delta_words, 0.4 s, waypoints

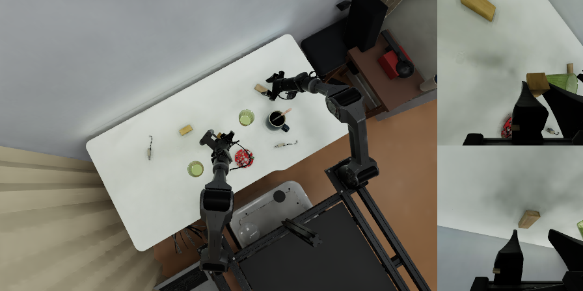R 229 1205 457, -54 82 20, -35 0 -94, 62. L 17 1178 207, 2 84 54, 60 -45 67, 29. Camera 1258, 0 99 15, 100 0 0

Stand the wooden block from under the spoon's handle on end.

R right 0 L right 49 up 1 away 7 tipaway 10 cw 18 tipleft 20 close 29
